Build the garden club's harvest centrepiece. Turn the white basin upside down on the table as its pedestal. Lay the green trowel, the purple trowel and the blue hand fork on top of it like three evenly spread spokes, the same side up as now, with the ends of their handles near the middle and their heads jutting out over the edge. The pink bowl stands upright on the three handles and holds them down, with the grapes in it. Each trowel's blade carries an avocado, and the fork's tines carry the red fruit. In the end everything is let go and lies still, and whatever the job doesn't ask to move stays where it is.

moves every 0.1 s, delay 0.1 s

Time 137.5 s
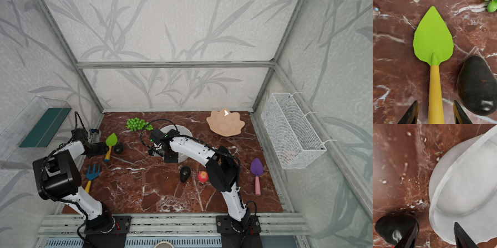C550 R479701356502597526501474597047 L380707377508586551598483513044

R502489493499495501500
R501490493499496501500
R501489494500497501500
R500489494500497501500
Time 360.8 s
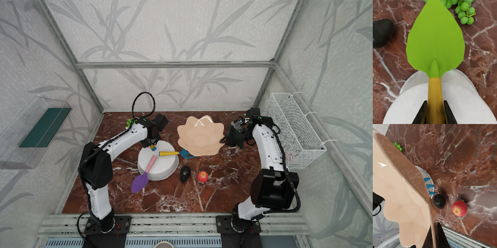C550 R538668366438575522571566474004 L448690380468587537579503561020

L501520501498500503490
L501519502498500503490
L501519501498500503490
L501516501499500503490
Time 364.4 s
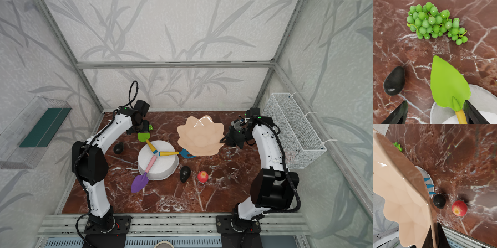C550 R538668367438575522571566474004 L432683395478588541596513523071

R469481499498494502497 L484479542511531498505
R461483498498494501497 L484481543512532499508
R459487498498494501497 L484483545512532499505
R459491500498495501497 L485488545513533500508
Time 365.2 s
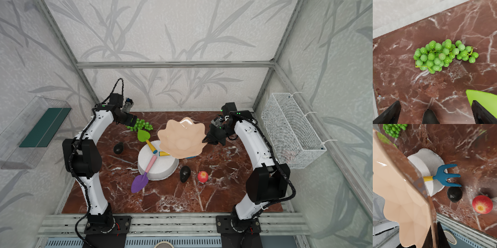C550 R514665364435576507574565482004 L413683412501584554596515475090

R459492509504497501497 L494499535516534501500
R459492509504497501497 L498502532517534501500
R458492509504497501497 L501504529517534501500
R458492509505497501497 L505507524517534502500
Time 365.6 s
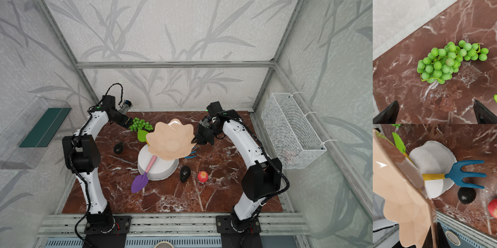C550 R500666364435576502575565486004 L407690417514582556586518452093

R460493509505498501497 L508507521516532501500
R470492509505499502497 L509502517515526500500
R475493510505499502497 L512501513513523500500
R479493510505499502497 L512499511513520499500
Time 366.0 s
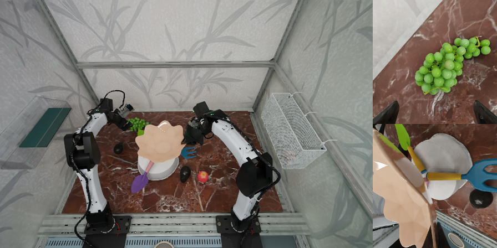C550 R489667363435576499576564489004 L406696420526578556571524434093

R479493510505499502497 L512500510512518499500
R480493508505498502497 L510503508510516498500
R485492508505499502497 L508503506508513497500
R487491508506499502497 L508503505507512497500
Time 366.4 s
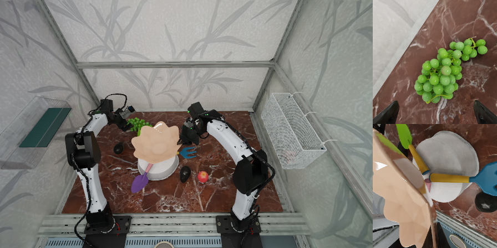C550 R484669363435576497576564490004 L408697421532576557561529426093

R488492508506499502497 L508501505507511497500
R487492508506499503497 L509501505507511497500
R486493508506499503497 L509501504507511497500
R487493508505499503497 L509501504506510497500
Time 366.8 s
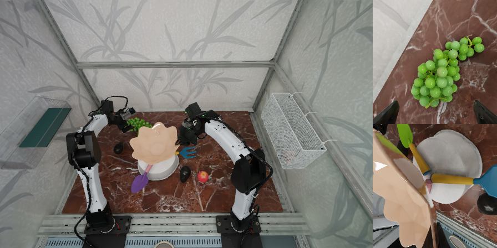C550 R482670364435576497576564492004 L409699421535575555556531423093

R489492508505499502497 L508499504506508496500
R491492507505500502497 L507498505506506496500
R493490507505500502497 L506496505506505496500
R494488507505500502497 L506496505505505496500
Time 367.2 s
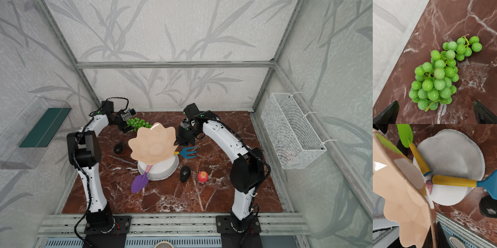C550 R480671364435576496576564492004 L409700421537575555553532421093

R495488507505500502497 L506497504505505496500
R495488507505500502497 L506496504505505495500
R496491505504500502497 L505497503504504496500
R497495503503500501497 L503498502503503497500
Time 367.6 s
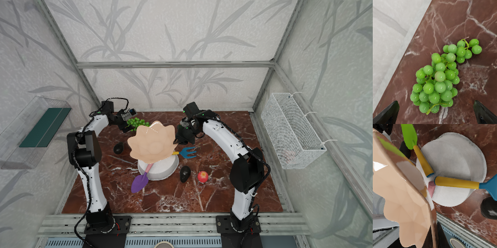C550 R479669365435576498576565494004 L410700422540573556551533421093

R498497502
R499498501
R499498501
hold
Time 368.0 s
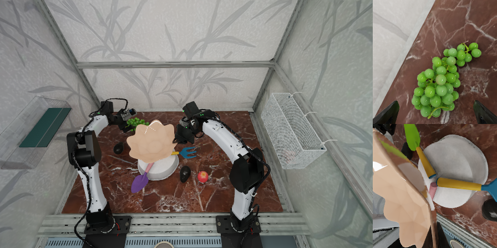C550 R479668365434575499575565495004 L411699422543570557550534420093

hold
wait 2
L500502503494499498500
L501503506490499495500
R500504500 L503505510486499493500
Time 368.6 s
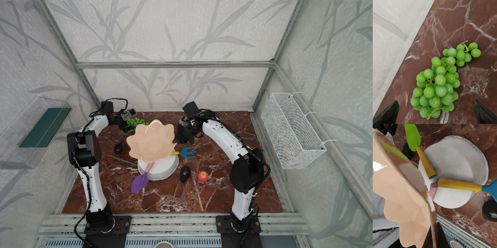C550 R479668366434575500575566495004 L411700423543571555550532420093

R500509500 L505503508484499491500
R500516499 L509506504487499493500
R501524498499499500497 L512509499489499494500
R502528496 L514513497492499496500
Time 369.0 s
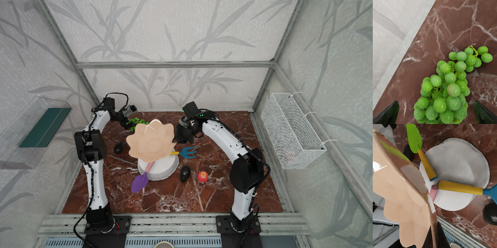C550 R478670366434575501575566496004 L411703429547574549551522417093

R502525496 L514511502495499497500
R501517497 L513504504498499498500
R501513498 L514500507
R501510498 L513497509
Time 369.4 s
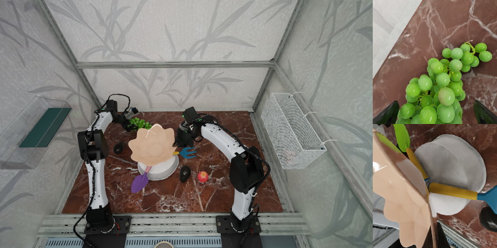C550 R478677366435576499575565495004 L413709428548576544553515416093

R502511496 L511497510
R503512495 L510498509
R503510495 L510499509
R502509495 L510498509
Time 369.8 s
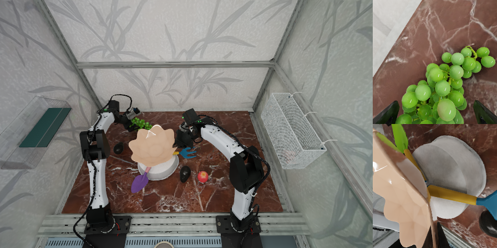C550 R478680366434575500575566495004 L415711429549575544553515416093

R502509495 L510499509
R503509495 L509497508
R503507494 L507495507
R503505494 L505493506
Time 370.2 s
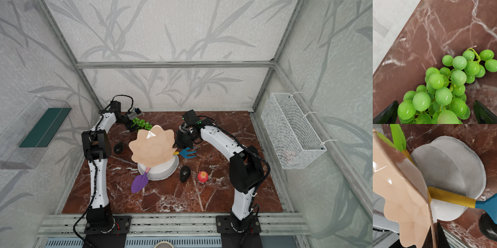C550 R478681367434575500575566496004 L416713430549575544553515416093

R503504494 L505492505
R503504494 L505492505
R504504494 L505492505
R503503494 L504493504
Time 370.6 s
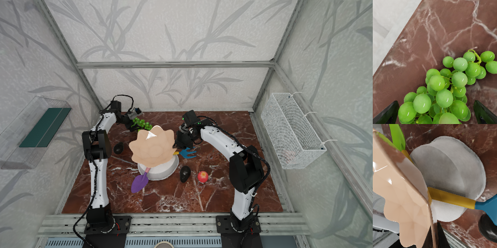C550 R478682366434575500575566496004 L417712431549575545553515416093

R502499496 L502497502
R502499496
R502499497 L498502499
R502499498 L498501499
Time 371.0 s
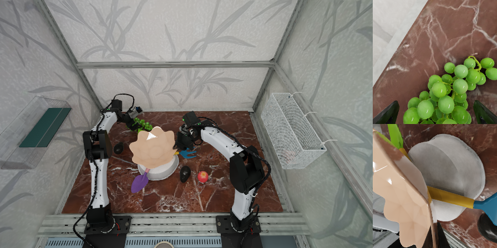C550 R478683366434575500575566496004 L418711432549574546553516417093

R501499498 L498501499
R501499499 L499501499
hold
hold
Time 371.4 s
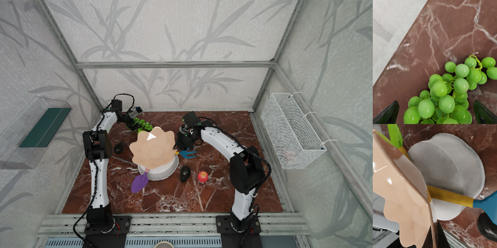C550 R478683365434575499575566496004 L418711432548575546553516417093

hold
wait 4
R500499500500499501533 L499500500500500500468
R500499500500499500533 L500500500500500500468
R500500501500500500523 L500500500500501500483
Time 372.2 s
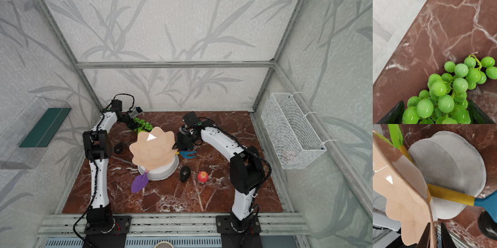C550 R478682364433574498574567496024 L418711432548575545553516417075

R500502501 L500500500500501500492
R501502502 L500500500500500500493
R501502502 L501500500500500500493
R501502502
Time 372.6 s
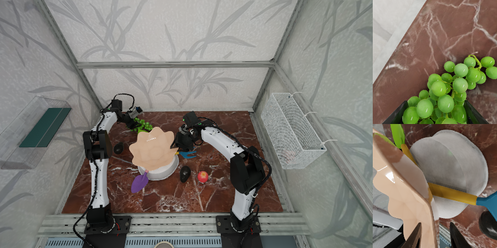C550 R478682364433574498574567497036 L418711432548575545553516417069

R501502502 L500492499
R501502502 L500484499
R501502502 L501469498501499500490
R501502502 L502455498502497501490
R500502501 L502457498503497501504
R503498501 L504446496504495501500
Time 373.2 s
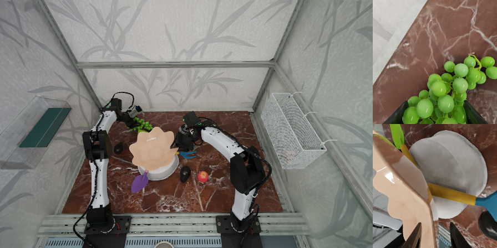C550 R478682364433574498574567497036 L418709431548576543554514417068

R505495501 L508433494507494501500
R507493501 L511422493509493502500
R511488501 L515420489509492501500
R516484500 L517426488508492501500
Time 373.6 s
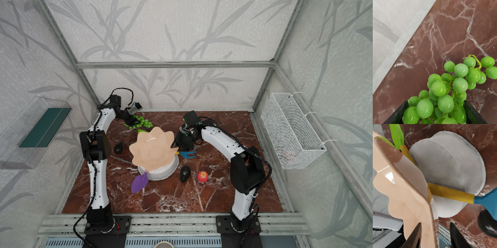C550 R479681365434575498575566496036 L419698429544577546558515420068

R518480499 L517435484506491501500
R519477496503497501500 L518442482506491501500
R519476493505495501500 L519446478505491500500
R519476491506494501500 L519444477506490500500
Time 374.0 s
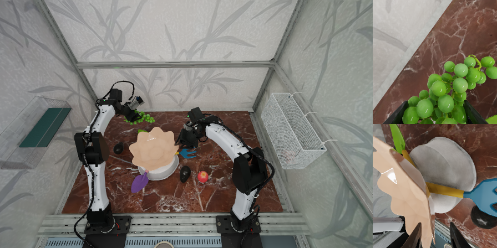C550 R484677366435576500576565495036 L426684424540576551562518424068

R513483493504495501500 L513451486507492500500
R513487492507494501500 L513452485508492499500
R514491490509493501500 L514454482507492498500
R517492488511492501500 L518452477507492498500
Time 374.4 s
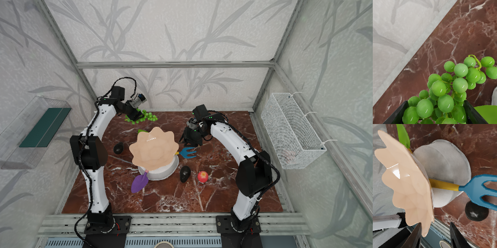C550 R489672365435576502576565502036 L431675418537576553566518427068

R521499485513491500512 L523446475509492498500
R521506484515489499512 L524444473510492497500
R518510486515490498506 L519450476510492497500
R518515487518488498509 L517454476510491496500
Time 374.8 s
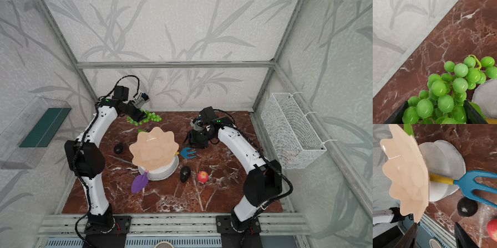C550 R495669360434575507575564515047 L440666409536575556570519431068

R520518487521487498508 L516457476510491496500
R522523485523486497513 L518460472509491495500
R522524485525485496509 L520460471510491494500
R521525486526485496513 L519463469510491494500
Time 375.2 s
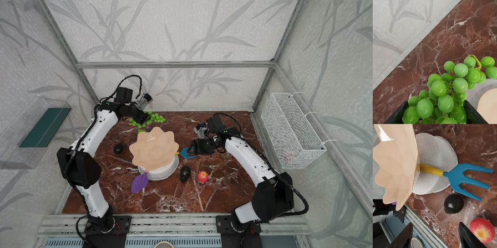C550 R502675353435575512574558533061 L446660400534574558573518435068

R521527486526485496509 L517467469509491494500
R520528486526485496513 L515472469509491493500
R519528487527484496509 L514475469508490493500
R518528488527484495510 L513480467507490492500
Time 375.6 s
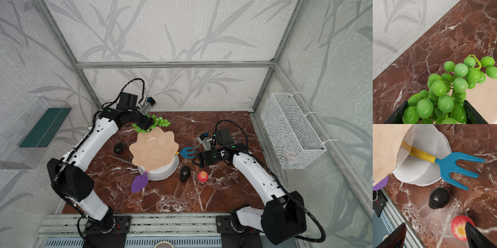C550 R509682345436574521570546554077 L454657388534572560577516438068

R517529488527484495506 L512481468507490492500
R515529489526484495500 L510486468507489491500
R513528490524485495500 L508488472507489492500
R508520494519487497500 L504487481508490492500
